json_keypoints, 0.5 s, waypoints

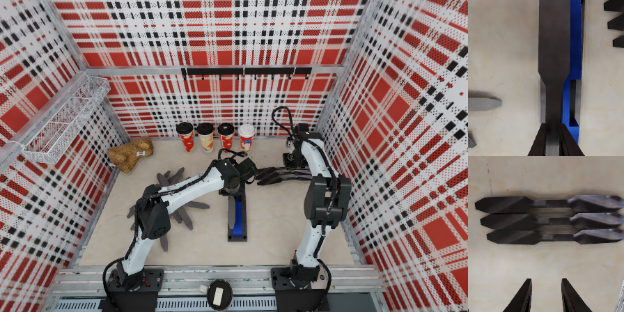R 417 -327 146, 23 2 -97, 9 -100 0, 31. L 313 -59 127, 36 0 -93, -2 -100 -1, 14. Camera -131 -67 883, 64 0 -76, -1 -100 -1
{"right": {"points": [388.9, -329.9, 262.8, 414.6, -302.1, 146.2, 419.0, -352.5, 146.1]}, "left": {"points": [269.8, -58.9, 239.1, 312.3, -75.8, 126.8, 313.0, -42.3, 127.1]}}

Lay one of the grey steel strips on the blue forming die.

{"right": {"points": [388.8, -329.9, 262.8, 414.5, -302.2, 146.2, 418.9, -352.3, 146.1]}, "left": {"points": [274.0, -78.3, 196.7, 314.8, -88.7, 83.9, 314.9, -68.7, 83.8]}}
